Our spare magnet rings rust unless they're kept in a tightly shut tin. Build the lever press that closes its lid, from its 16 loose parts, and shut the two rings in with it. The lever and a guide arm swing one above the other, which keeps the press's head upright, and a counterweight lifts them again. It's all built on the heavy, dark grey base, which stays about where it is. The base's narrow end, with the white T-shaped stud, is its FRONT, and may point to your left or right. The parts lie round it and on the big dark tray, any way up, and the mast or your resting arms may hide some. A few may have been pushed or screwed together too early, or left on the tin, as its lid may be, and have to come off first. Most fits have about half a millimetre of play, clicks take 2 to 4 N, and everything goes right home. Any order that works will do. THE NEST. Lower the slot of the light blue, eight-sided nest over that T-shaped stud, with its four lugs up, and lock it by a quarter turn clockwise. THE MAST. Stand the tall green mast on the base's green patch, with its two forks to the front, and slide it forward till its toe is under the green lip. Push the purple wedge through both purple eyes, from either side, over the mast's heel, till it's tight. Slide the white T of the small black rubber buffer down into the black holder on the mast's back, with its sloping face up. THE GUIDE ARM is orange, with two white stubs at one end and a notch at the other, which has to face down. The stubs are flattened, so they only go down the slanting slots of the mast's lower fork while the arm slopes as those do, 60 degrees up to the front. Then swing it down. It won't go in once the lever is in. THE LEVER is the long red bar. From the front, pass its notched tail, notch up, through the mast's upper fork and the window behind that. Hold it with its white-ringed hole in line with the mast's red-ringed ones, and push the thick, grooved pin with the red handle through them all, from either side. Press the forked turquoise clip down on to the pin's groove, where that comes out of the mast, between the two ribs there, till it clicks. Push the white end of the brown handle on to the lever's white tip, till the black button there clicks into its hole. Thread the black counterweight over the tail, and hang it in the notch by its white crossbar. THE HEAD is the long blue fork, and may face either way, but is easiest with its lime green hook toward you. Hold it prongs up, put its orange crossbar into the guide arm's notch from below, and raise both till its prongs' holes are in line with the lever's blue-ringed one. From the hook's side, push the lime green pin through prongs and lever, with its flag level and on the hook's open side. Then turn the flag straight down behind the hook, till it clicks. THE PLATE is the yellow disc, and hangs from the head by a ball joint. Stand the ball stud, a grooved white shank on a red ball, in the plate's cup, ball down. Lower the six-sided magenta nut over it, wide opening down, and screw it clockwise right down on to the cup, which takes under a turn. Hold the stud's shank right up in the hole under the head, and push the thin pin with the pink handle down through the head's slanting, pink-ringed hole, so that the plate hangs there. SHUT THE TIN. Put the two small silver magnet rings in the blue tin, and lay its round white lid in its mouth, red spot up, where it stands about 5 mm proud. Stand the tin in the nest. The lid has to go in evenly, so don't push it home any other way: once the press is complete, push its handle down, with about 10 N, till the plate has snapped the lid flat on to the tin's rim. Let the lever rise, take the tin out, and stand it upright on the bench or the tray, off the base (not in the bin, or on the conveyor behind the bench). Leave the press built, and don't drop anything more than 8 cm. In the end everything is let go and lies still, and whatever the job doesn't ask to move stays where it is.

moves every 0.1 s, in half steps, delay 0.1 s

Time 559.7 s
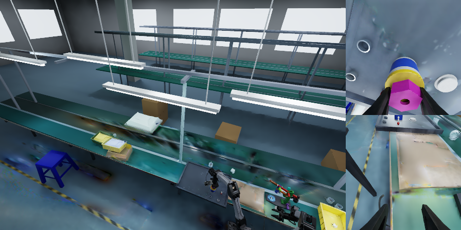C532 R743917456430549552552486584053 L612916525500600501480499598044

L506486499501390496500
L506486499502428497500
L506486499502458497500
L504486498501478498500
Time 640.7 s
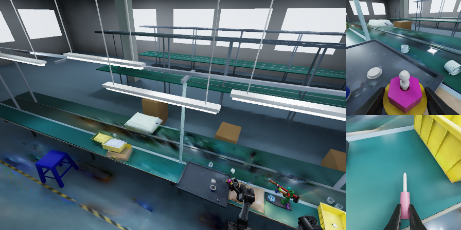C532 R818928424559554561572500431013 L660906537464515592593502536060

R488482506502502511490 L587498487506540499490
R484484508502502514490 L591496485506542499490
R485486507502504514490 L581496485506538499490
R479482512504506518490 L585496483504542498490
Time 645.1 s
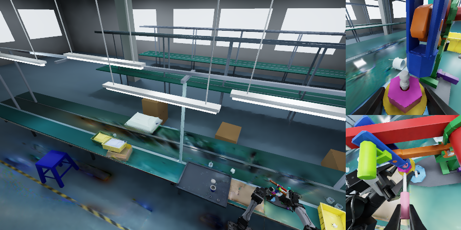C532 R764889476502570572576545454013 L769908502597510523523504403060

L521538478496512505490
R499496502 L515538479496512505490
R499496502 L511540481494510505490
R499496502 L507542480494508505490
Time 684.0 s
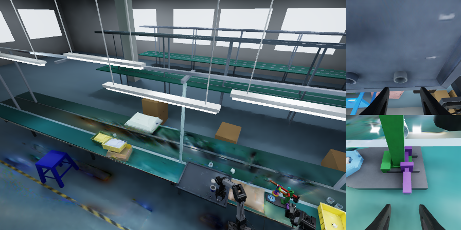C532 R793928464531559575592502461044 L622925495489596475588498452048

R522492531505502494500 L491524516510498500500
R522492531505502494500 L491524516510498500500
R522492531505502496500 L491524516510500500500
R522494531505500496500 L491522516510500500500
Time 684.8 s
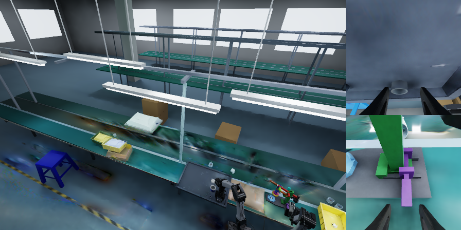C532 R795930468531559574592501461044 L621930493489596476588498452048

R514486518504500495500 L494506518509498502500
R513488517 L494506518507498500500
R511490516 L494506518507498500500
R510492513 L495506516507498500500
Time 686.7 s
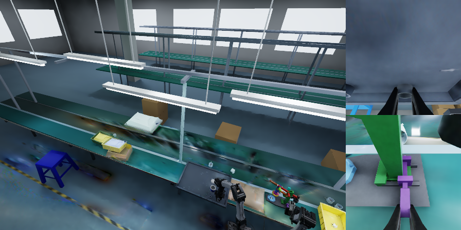C532 R796928470532557575592500461013 L620931495488597478588500452019

R500500500500500500487 L504500505503500500481
R500500500500500500487 L504500505503500500481
L504500505
L504500505
L504500505
L504500505
L504500505
L504500505
L504500505
L504500505
L504500505
L504500505
L504500505
L504500505
L504500505
R502500501500500500504 L505494506501502498504
R502500504 L505486506498502499500
R501500506 L508478509497504498500
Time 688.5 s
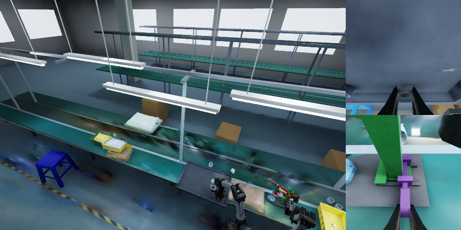C532 R796928471532557575592500461014 L620931495488597478588500453020

R502500507 L510470513497504498500
R504500508 L513454517494508498500
R503500510 L515444513490512497500
R504500511 L509434524488522496500
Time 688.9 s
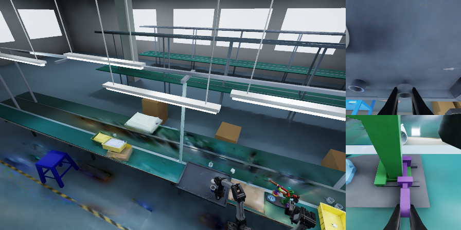C532 R797928471532557575592500461014 L619927499487597481588503452020

R506500512 L506430532488530496500
R505500514 L503436530487530498500
R505500514 L494440528486534499500
R506500512 L487444530486538499500
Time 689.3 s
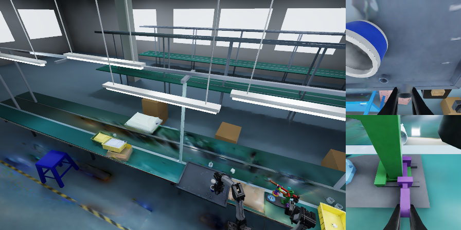C532 R797928471532557575592500461014 L617918508485598486582504444020

R506500512 L485452527486536499500
R505500514 L482458531486540502500
R505500514 L479464532485542504500
R506500512 L485474521484534505500
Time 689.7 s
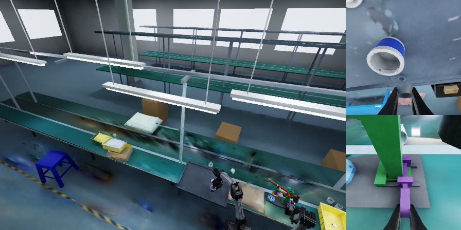C532 R797928471532557575592500461014 L614912518483598490572505431020

R506500512 L490486517485532507500
R505500514 L496494512485528507500
R505500514 L497496518488528506500
R506500512 L499496514489522504500
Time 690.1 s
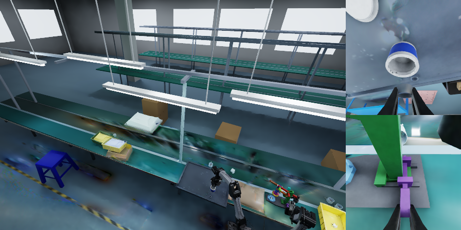C532 R797928471532557575592500461014 L611911524480598492562506422020

R506500512 L504500505489518504500
R506500512 L507504500489514504500
R506500512 L508506499489514504500
R505500514 L509510502491512506500
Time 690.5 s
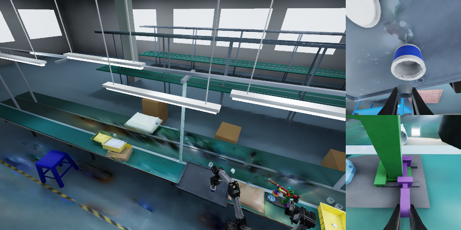C532 R797928471532557575592500461014 L610912526480598492557505418020

R506500512 L507512500491510506500
R506500512 L506514499491508506500
R506500512 L507516498491508506500
R504500511 L506514495492506504500
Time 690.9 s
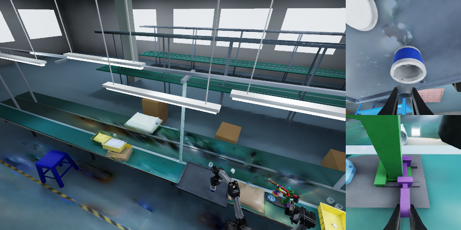C532 R797928471532557575592500461014 L610914527479597491555504416020

R506500512 L506510495492506504500
R506500512 L508508493492506504500
R506500512 L508506493492506504500
R506500512 L508506493492506504500
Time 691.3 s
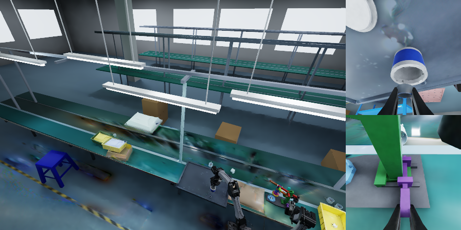C532 R797928471532557575592500461014 L610915527479597491554504416020

R504500511 L508504493492506504500
R504500511 L508504493492504504500
R503500512 L505504494493502502500
R504500511 L502504491494500501500
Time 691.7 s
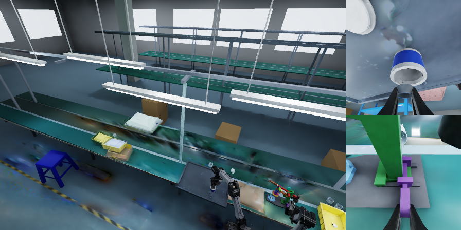C532 R797928471532557575592500461014 L611915527478597491552504415020

R504500511 L500500490
R504500511 L500498493
R504500511 L500498493
R504500511 L500498493
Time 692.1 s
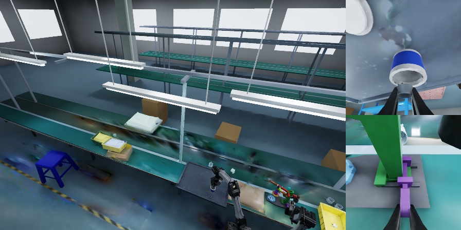C532 R797928471532557575592500461014 L611916527477597490552503415020

R504500511 L501498496
R504500511
R504500511
R504500511
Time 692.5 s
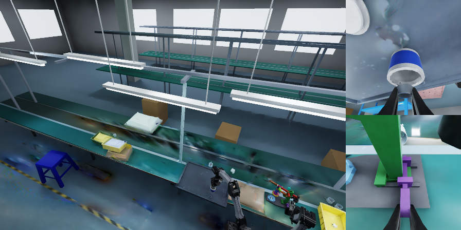C532 R797928471532557575592500461014 L611916526477597488552502415020

R504500511
R506500512
R502500504500500500490 L500504503502500501490
R500500497 L499510504
L499514504
L498516506
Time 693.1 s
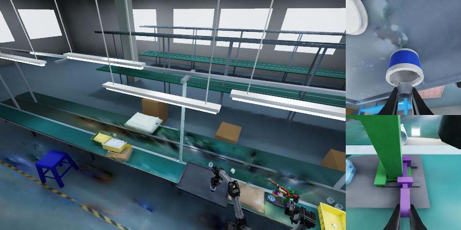C532 R797928471532557575592500461014 L611916526477597488552501415020

L498518509
L497520510
R500500497500502500525 L497522515506500502490
R500500497500502500525 L495524516506500502490
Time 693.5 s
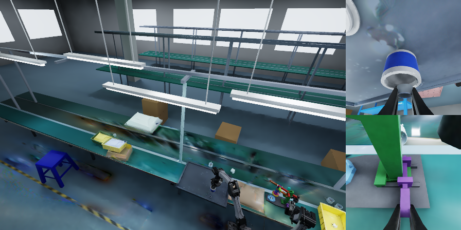C532 R797928471532557575592500461016 L612918524478597486552499415020

R500500497500502500517 L496520519508500503490
L497522515506500502490
L498524513506500502490
L498522513506500502490
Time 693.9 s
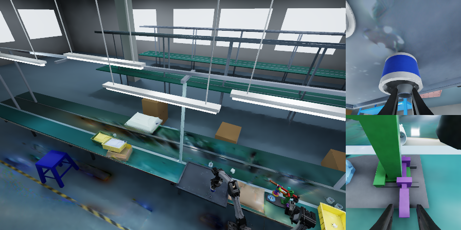C532 R797928471533557575592500460037 L612920524478597486552499415020

R497502498 L497516515506500502514
R497502498 L498512513506500502508
R497502498 L498510513
R495502496 L499510512
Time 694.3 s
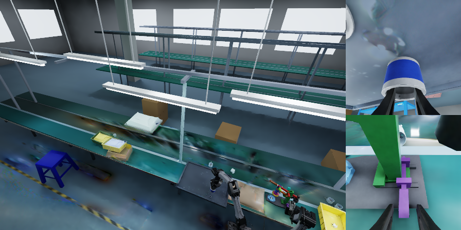C532 R797928471533557575592499460037 L612921525478597486552500415029

R495502496 L498508513
R495504496 L499508512
R497502498 L500506510
L500504507
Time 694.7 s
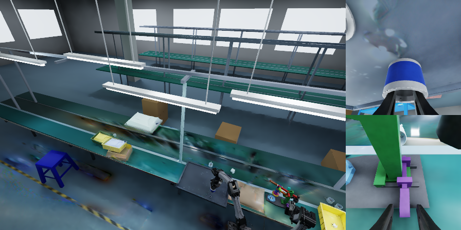C532 R797928471533557575592500460037 L611922525477597487552501415027

L500502507
L501502506
L502502504
hold
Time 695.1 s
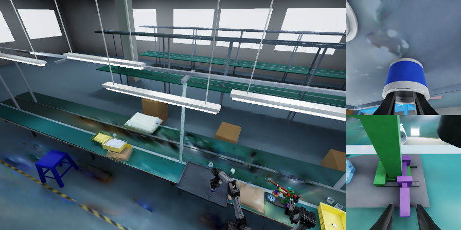C532 R797929471533557575592500460037 L611922526477597488552502415027

hold
L502498501
L503494500
L504488498498500499500
L506484499
L507476498
L510468497
L512456497497500498500
L515444496
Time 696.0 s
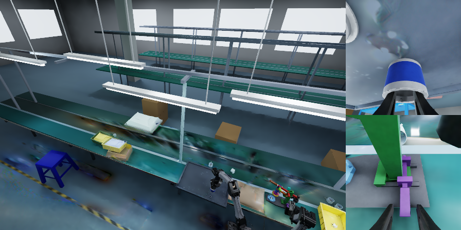C532 R797928471533557575592500460037 L612922526477597488551502414027

L515434496497496498500
L518432493497492498500
L512436487500478497500
L505442479502464497500
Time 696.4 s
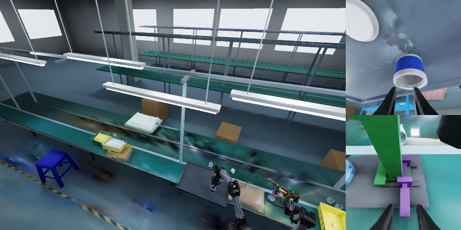C532 R797928471533557575592500460037 L613914530476597492552506415027

R500500497 L502454474504452495506
R499500494 L500460473505446496506
R497498490 L500470473506444495500
R496498489 L499474472508442496500
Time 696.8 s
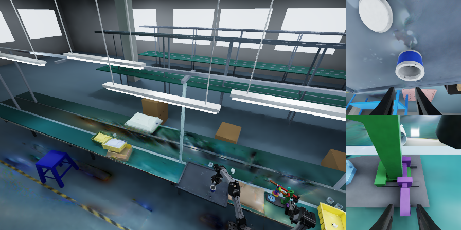C532 R796928471533557575592500460037 L613909530476597491567510426032

R495498484 L495476474511440496500
R493498482 L493476472512438494500
R491500478494500505500 L491474471512438494500
R491502476492500504500 L494474471512438494500
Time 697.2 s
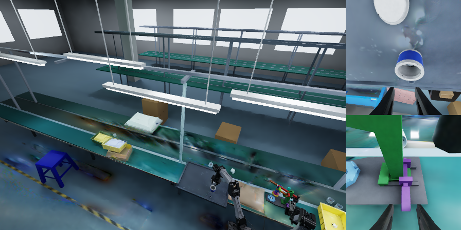C532 R796925469534555576592499460037 L612909529477597491583514446032

R490504470491500506500 L495474469512438494500
R488508466491500506500 L497472468512440494500
R488506466492500507500 L495470469515440493500
R487500470494498505500 L493464472516438495500
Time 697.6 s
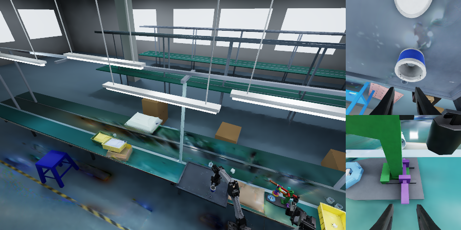C532 R795922467535554576591499459037 L611911526480597488594516470032

R489504477494496505500 L493458475520438497500
R489512484494496505500 L491452481523438499500
R488520489492494507500 L493450482523440499500
R489522492492494507500 L492450487524440501500
